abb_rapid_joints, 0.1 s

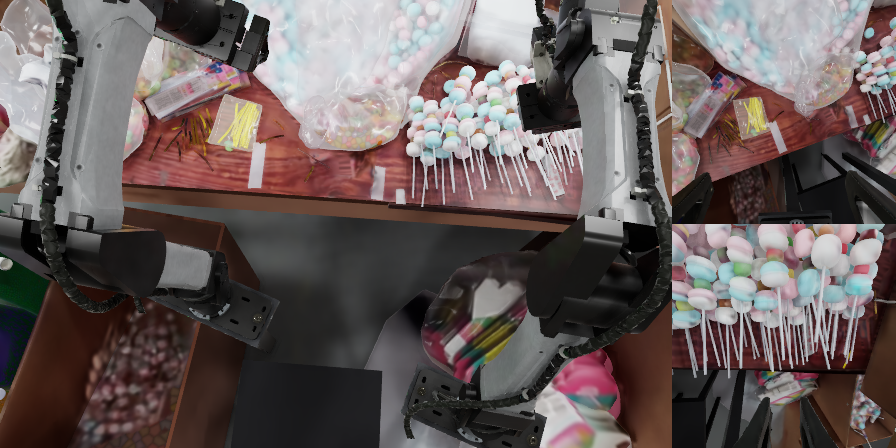R joints 13 112 109 -74 9 -16, 419 -159 189, 26 -10 -96, 44 -87 22, 22. L joints 13 78 99 -84 7 12, 279 273 315, 47 -2 -88, -1 -100 1, 93. Camera -65 -25 814, 32 14 -94, 40 -92 0
T_ROB_R: MoveAbsJ [13.1,111.9,109.3,-73.6,9.1,-16.0], vmax, fine, tool0;
T_ROB_R: g_MoveTo 22.4;
T_ROB_L: MoveAbsJ [12.9,77.8,99.0,-84.0,6.8,11.8], vmax, fine, tool0;
T_ROB_L: g_MoveTo 93.2;

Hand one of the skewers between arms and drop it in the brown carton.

T_ROB_R: MoveAbsJ [13.9,114.7,110.5,-72.3,10.5,-18.1], vmax, fine, tool0;
T_ROB_R: g_MoveTo 22.1;
